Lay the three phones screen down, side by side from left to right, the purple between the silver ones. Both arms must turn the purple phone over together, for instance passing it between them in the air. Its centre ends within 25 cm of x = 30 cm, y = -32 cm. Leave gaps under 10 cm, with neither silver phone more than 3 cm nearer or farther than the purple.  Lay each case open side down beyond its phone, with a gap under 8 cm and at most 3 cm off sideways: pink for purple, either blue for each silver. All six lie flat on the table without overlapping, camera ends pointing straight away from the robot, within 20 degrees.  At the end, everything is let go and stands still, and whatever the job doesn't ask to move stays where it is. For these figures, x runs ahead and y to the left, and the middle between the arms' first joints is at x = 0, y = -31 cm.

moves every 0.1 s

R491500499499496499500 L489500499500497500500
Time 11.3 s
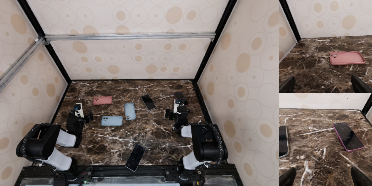C550 R564699381502549587600498499095 L409690374488521597599509511095

R482499498497493497500 L478500498500493500500
R469498496495488495500 L471500497500491500500
R459495495494484494500 L469500497500491500500
R464489499497486494500 L476500497500493500500
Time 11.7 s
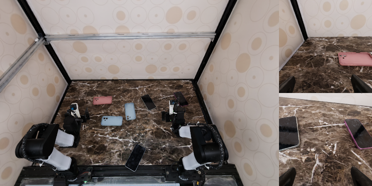C550 R555702378494555583599494511095 L401690373479521595598509520095

R464487500497485494500 L486500498500496500500
R461490499496484494500 L495500499
R465490499496485494500
R462490498496484494500
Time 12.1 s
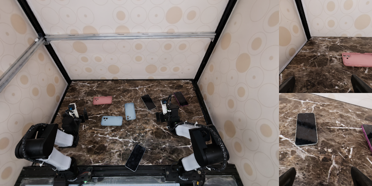C550 R543701377485560578596489527095 L399690373477521595597509522095

R460490497495484494500
R463490497495485495500
R461491497495484495500
R460494495493483494500
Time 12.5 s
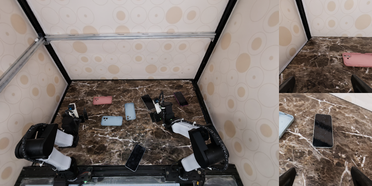C550 R532698376476564573589485543095 L398690373476521595597509522095

R464497495493485494500
R460499494492483494500
R461501492492483493500
R464501493492485494500
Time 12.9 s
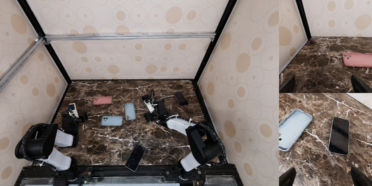C550 R520698374469570564580483558095 L398690373476521595597509522095

R461499492492484494500
R460499492491483493500
R464499493492484494500
R462500491492483494500
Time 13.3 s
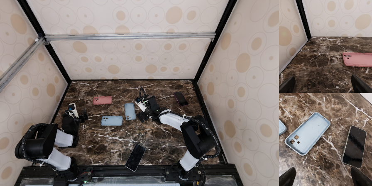C550 R508697373464576554569482571095 L398690373476521595597509522095

R462501489491482493500
R464501489492484494500
R461500489491483494500
R462501487490482493500
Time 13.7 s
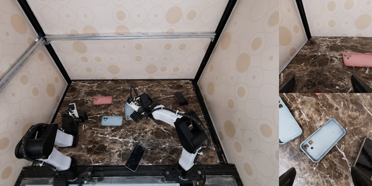C550 R496696372461581543555483582095 L398690373476521595597509522095

R466501489491484493500
R464501486491483493500
R464502484490482492500
R467502486490484493500
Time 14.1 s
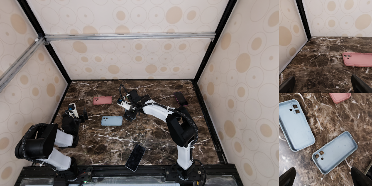C550 R483695371460586533540485590095 L398690373476521595597509522095

R466502485489483493500
R466503482488482492500
R470503484489483492500
R471506481489483492500
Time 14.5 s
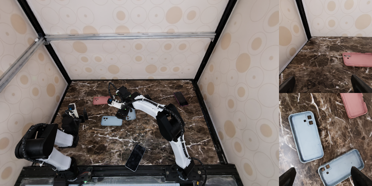C550 R471695371460589521525488596095 L398690373476521595597509522095

R476508479489484491500
R477508481489485492500
R483508481490487493500
R490510482490490493500
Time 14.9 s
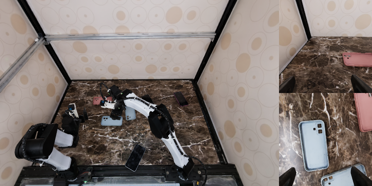C550 R462696369463592512511492599095 L398690373476521595597509522095

R494511483491492494500
R495511485492493495500
R496511485493494496500
R496510486493494496500
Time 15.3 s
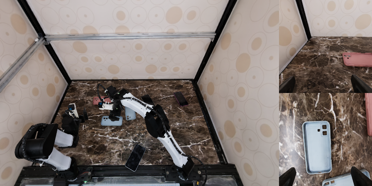C550 R460698368466594507506495600095 L398690373476521595597509522095

R495508488494495497500
R496508489494496498500
R500510488494497498500
R501508489495497498500
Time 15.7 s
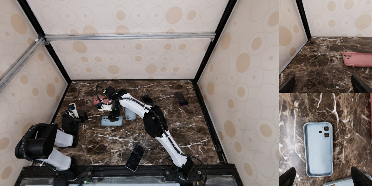C550 R458700367466594505504496600095 L398690373476521595597509522095

R501507490495498498500
R501507490495498498500
R501507490495498498500
R501506490495498499500
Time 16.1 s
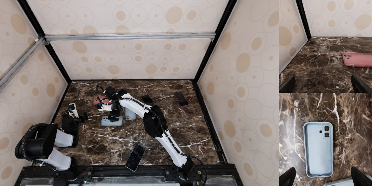C550 R458700367467594505503496600095 L398690373476521595597509522095

R501505490495498499500
R501505490495498499500
R501505490495498499500
R501505490496498498500
R501505490496498498500
R501505491496499498500
R502505491496499498500
R502505491496499498500
R502505491496499498500
R502505491496499498500
R502505491496499498500
R502505492496499499500
R502505493496499499500
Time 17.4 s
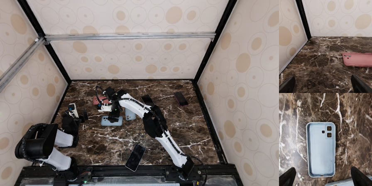C550 R458700366467594503502497600095 L398690373476521595597509522095

R502504496497499499500
R502504496
R501504497
R500502498
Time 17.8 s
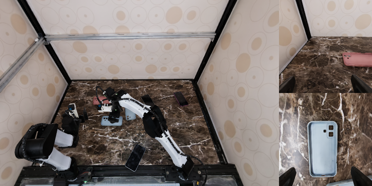C550 R459701365468595502502499600095 L398690373476521595597509522095

hold
hold
hold
hold
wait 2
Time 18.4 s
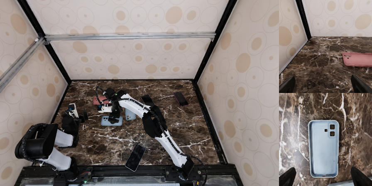C550 R459702365468595501502500600095 L398690373476521595597509522095

R499498501
R497505499
R495512498
R493524497
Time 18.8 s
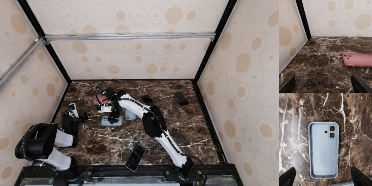C550 R458702365467595501501499600095 L398690373476521595597509522095

R492533496
R494532496
R494529499
R495522501
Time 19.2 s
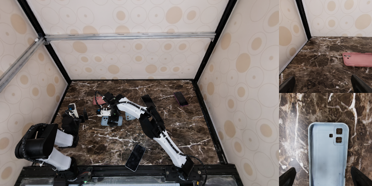C550 R456711363468595500499500600095 L398690373476521595597509522095

R495518502
R497518501
R498517501
R500514500
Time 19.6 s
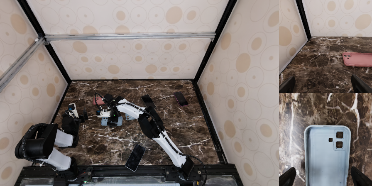C550 R454714363467594500499499600095 L398690373476521595597509522095

R501514500
R502514500
R502515500
R502516500
